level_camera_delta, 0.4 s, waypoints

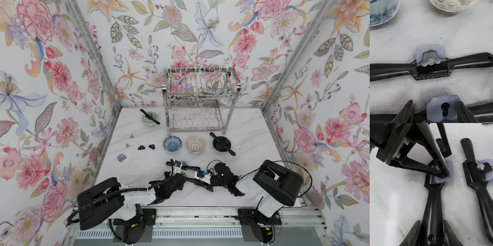R 74 874 283, -84 52 15, 16 -3 99, 26. L -22 862 316, 33 65 69, 93 -10 -35, 52. Camera 887, 1 78 63, 100 -1 0

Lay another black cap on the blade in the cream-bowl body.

R501502501499501499474 L490466498498503497499
